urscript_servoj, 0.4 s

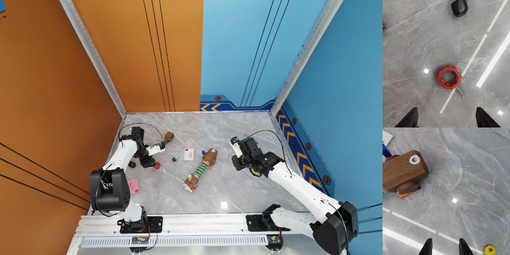R joints 29 67 54 -44 5 3, 269 -173 150, 51 17 -84, 40 -91 6, 30. L joints 3 91 66 -59 12 65, 302 286 89, 12 -20 -97, -89 -45 -2, 63. Camera -113 53 892, 63 0 -78, -1 -100 -2
servoj([0.5094, 1.1622, 0.9404, -0.7694, 0.0948, 0.0517]) # right
rq_move(173) # right
servoj([0.0460, 1.5887, 1.1569, -1.0247, 0.2091, 1.1393]) # left
rq_move(82) # left

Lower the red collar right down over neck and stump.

servoj([0.1935, 1.0948, 0.9267, -0.9499, -0.0352, -0.0708]) # right
rq_move(171) # right
servoj([0.0436, 1.6576, 1.0958, -0.9295, 0.2511, 1.2773]) # left
